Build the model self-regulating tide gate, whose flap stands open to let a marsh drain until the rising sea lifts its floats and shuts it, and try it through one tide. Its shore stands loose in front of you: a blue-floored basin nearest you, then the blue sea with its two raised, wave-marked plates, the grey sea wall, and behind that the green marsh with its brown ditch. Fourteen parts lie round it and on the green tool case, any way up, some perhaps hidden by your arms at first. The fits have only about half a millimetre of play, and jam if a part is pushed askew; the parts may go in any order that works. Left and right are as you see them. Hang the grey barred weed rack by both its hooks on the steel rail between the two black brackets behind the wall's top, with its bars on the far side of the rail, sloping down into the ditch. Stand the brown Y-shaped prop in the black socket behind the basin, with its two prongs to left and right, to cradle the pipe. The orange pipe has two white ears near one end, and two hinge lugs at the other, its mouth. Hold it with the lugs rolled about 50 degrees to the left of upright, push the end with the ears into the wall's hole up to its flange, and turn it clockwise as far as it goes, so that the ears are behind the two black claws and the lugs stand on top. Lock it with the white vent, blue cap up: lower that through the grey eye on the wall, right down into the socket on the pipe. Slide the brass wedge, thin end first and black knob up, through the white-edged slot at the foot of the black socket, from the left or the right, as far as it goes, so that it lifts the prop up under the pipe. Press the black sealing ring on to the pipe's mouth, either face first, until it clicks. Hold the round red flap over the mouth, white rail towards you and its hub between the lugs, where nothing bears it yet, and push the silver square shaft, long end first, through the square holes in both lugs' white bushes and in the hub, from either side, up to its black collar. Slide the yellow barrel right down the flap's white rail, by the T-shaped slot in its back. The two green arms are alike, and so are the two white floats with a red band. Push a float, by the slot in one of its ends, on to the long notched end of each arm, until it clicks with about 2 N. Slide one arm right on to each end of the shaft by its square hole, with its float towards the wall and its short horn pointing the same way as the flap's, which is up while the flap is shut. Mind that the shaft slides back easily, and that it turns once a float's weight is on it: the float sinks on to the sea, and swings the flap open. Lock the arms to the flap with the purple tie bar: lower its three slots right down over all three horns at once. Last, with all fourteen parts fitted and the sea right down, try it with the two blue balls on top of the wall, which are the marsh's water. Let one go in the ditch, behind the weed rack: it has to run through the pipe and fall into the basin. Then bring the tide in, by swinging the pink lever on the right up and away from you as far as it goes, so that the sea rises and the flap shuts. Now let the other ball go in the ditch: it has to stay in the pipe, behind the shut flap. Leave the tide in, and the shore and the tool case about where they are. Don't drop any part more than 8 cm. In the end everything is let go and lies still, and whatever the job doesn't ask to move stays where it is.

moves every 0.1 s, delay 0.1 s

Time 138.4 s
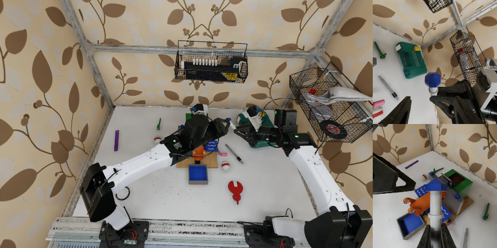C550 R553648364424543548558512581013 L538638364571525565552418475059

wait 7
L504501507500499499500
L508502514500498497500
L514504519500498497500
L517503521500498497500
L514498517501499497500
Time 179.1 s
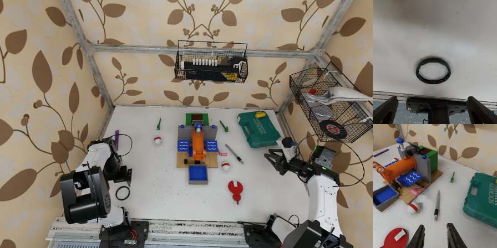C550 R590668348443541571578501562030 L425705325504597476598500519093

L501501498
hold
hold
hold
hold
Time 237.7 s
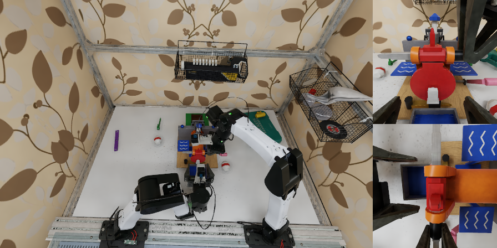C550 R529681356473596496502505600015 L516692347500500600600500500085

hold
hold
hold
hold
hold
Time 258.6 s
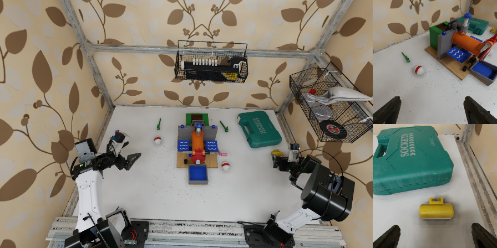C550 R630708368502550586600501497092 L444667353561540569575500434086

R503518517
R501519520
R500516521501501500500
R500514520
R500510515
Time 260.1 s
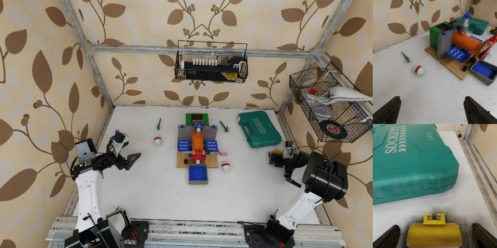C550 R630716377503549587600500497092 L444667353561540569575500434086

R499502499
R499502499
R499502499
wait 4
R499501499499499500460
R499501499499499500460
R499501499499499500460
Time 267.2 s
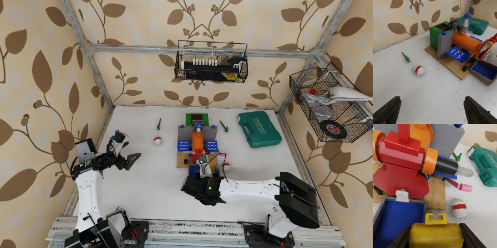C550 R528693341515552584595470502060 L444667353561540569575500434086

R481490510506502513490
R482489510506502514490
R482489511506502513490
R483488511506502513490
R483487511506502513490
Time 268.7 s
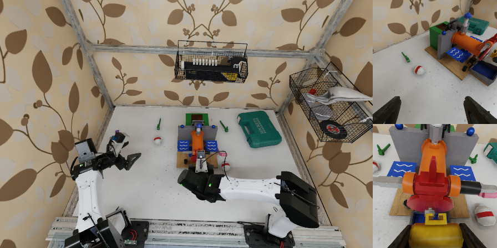C550 R518690345502552586600493502060 L444667353561540569575500434086

R494489509506503507490
R494489509505503507490
R495490508505504506490
R496491507505503505490
R497493506504503504490
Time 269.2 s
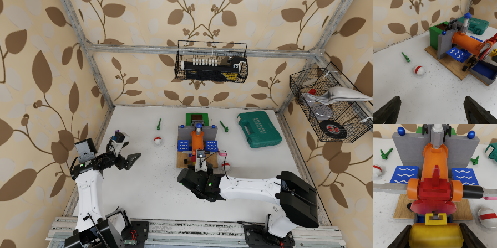C550 R517689346501551586600497501060 L444667353561540569575500434086

R500495504503503502490
R501497503502502501490
R501498501
hold
hold
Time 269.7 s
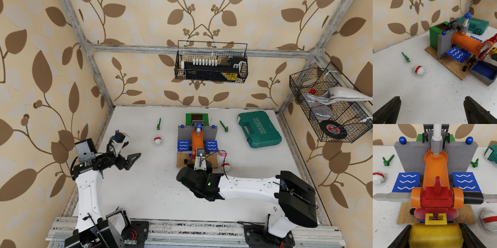C550 R516687347501548588600500499060 L444667353561540569575500434086

hold
hold
R501504499496500500490
R501507499493499500490
R500507501492500501490
R499508501491499501490
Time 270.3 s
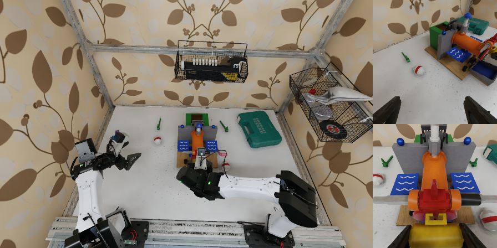C550 R517687348502548588600501497060 L444667353561540569575500434086

R498508499493498500490
R498508499494498500490
R499507499495499500490
R499507499496499499490
R499506499496499499490
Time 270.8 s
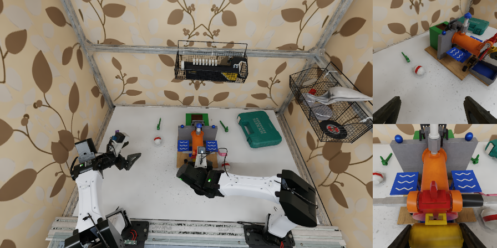C550 R516687348501552586600502497060 L444667353561540569575500434086

R499506499497499499490
R499505499497499499490
R500504499
R500502499
hold
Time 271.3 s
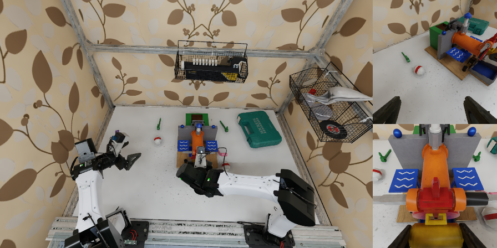C550 R516689348501554584600502498060 L444667353561540569575500434086

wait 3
R499500499
R498502499500499501490
R498504499
R499506500
R500507500
R501509499499500500490
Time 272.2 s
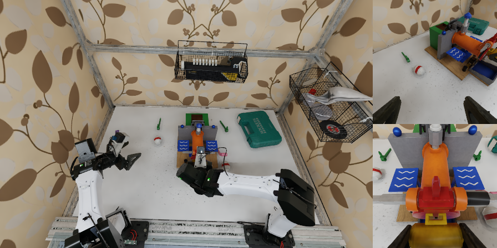C550 R516689348501555584600502498060 L444667353561540569575500434086

R501508499
R501507499
R501506499
R501506499
R501506499
R501506499
R501506499
R501506499
R501506499
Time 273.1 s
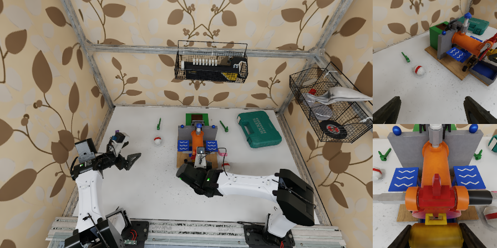C550 R516690348501555584600502498060 L444667353561540569575500434086

R501506499
R501505499
R501505499
R501505499
R501505499
R501505499
R501505499
R501505499
R501505499
R501505499
R502504499
R502504499
R502503499
R502502499
R501503498
R500504498499499500490
R500507498
R500510498
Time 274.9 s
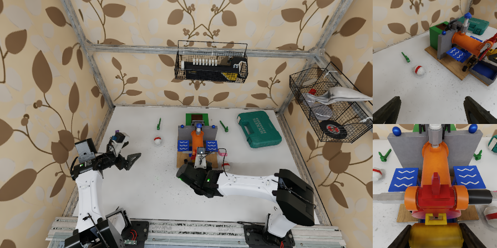C550 R516690348501554584600503497060 L444667353561540569575500434086

R500514498
R500517498497499499490
R500519498497499498490
R500521497496498498490
R500522497495498498490
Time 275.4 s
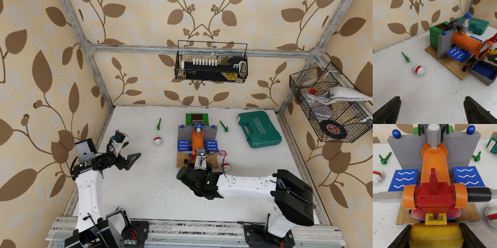C550 R516691348501550586600504496060 L444667353561540569575500434086

R500523497494498498490
R500516498495498498490
R499503498
R500503498
R500503498
R500503498
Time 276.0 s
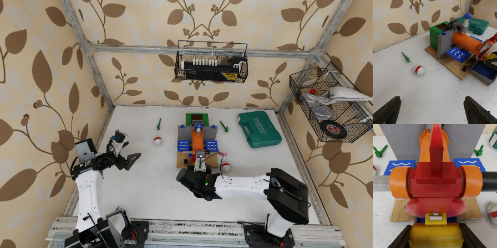C550 R516696348502553585600502497060 L444667353561540569575500434086

R500503498497498500490
R500503498497498500490
R500503498497498500490
R500503498497498500490
R500503498497498500490
R500503498497498499490
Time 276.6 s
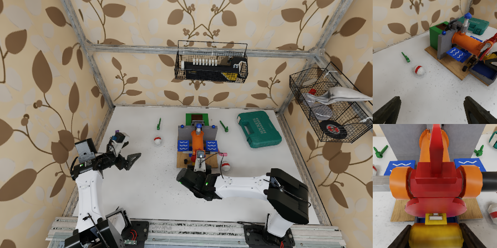C550 R516696348502552585600502497060 L444667353561540569575500434086

R500503498497498499490
R500503498497498499490
R500503498497498499490
R500503498497499499490
R501503499498499500514 L495499504494496500500
R501502500498499500505 L489497509488492499500
R501502499498499500515 L481493528479484500500
R500492501504501500507 L475493543472479501500
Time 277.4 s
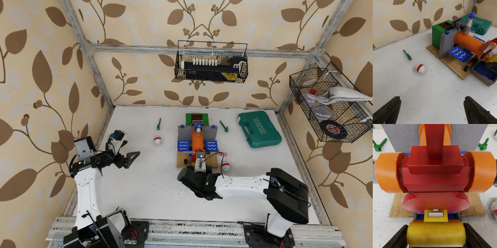C550 R516699347500558582600502499069 L442666356558544569578496437086

R499486501507503500506 L480503559468477503485
R501484500508504499500 L484515567466475505485
R502481497508504499500 L495529568468474507478
R502478494508504500500 L501535567471474509486
R500473491509504501500 L507539562476474511478
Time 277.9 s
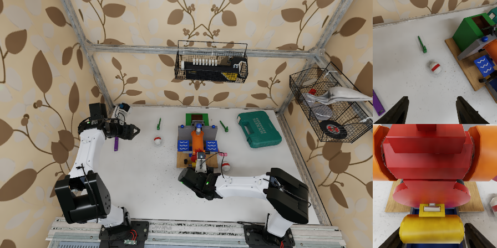C550 R518701346500561579600500499075 L440667383541571558589482458062

R499469489510504501500 L511540560481474513485
R502462490509503501500 L517543556485476514487
R505455491509502501500 L520545554489477515494
R519450494507501500500 L522547548493480514500
R530450495504500498500 L522549543495482513500
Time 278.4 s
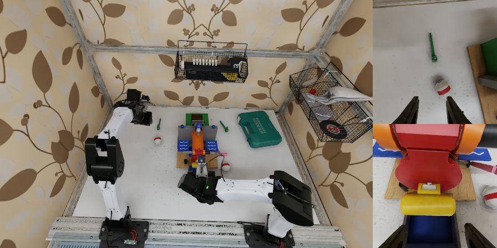C550 R519699339502564577600496501075 L452684407518587547598490481038

R544457495499499496500 L515540531497486510500
R556469494494499492500 L508530524499490507500
R568481491487497488500 L500514513501493505500
R571487486482495486500 L496503510503495503500
R566487484475493488500 L496498508503496503500
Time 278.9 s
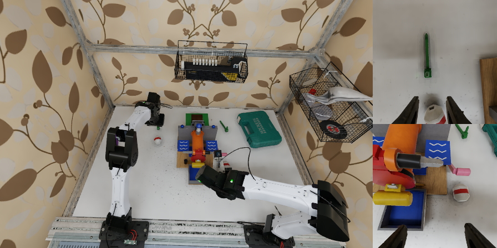C550 R537689336502574568600495502075 L460699415506591542600498490038

R560486484470491491500 L497498506502497502500
R537484504471492498500 L497499505502497502500
R516481522475493504500 L498500505502498502500
R498492536484494506500 L498501504
R491505541490495504500 L499501503
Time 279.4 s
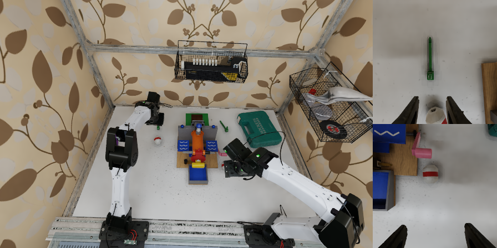C550 R557685338502594533600496504075 L459698417504590544600500493038

R490511534496495502500 L500502502
R490508533502496501500 L500502501
R492504531507497501500
R493502530510499500500
R495503529510499499500
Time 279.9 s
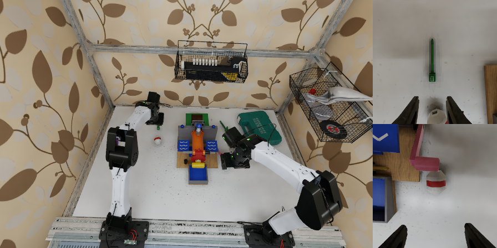C550 R555694346497598518600502506075 L459698417502589545600501494038

R497505527510500498500
R500508524509500497500
R502509521508501497500
R502506519508500496500
R502502517508500496500
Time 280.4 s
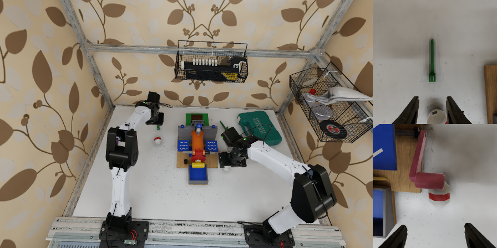C550 R553699350495598518600504506075 L459698417502589545600501494038

R502498516508500496500
R502495514508500496500
R503495514508500496500
R503494513508500496500
R503494513508500496500
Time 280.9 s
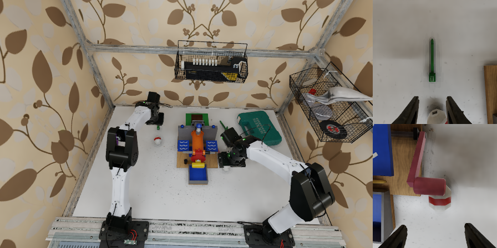C550 R553701350495598519600504505075 L459698417502589545600501494038

R503494513507500496500
R504494512507500495500
R504495510506500496500
R503495508505500497500
R502496505503500498500
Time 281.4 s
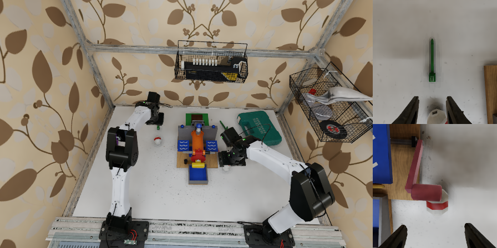C550 R554701353497597523600502505075 L459698417502589545600501494038

R500496503
R499497502
R499497501
R499498500
hold
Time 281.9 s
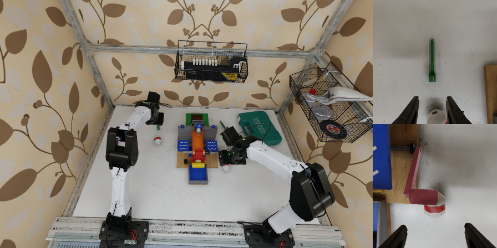C550 R555700354499597525600500505075 L459698417502589545600501494038

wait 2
R500501498
R500501498
R499504500500500501500 L500505503
R498507502501499501500 L500509507502499500500
R497515504 L498521510
R497524505 L496530511501499500500
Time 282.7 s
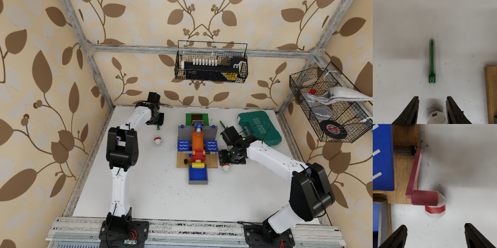C550 R554699355498596526600500505075 L459700418502589545600501494038

R498532504 L496535509
R499535503 L496534508498499500500
R499531504 L496524506
R499527504 L495515505
R499521503500499501500 L496505504
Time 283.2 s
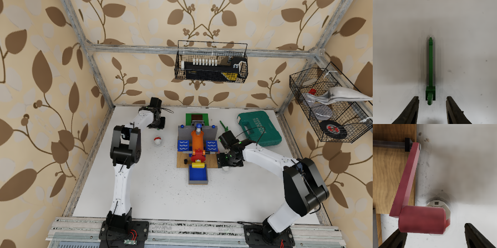C550 R554709356499597526600500506075 L459712421502590544600501494038

R500517502 L496500504
R500512501 L496501502
R501510499 L496501501
R502509498 L496501501
R502510497 L496501501
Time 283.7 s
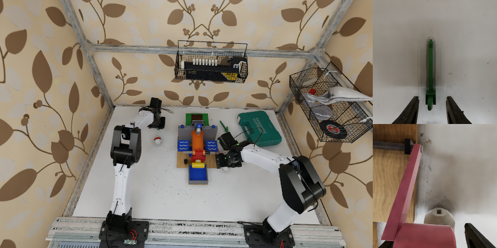C550 R553712357498596527600500508075 L459712422502589545600501494038

R503510497 L496501501
R502508497 L497501500
R501504499
hold
hold
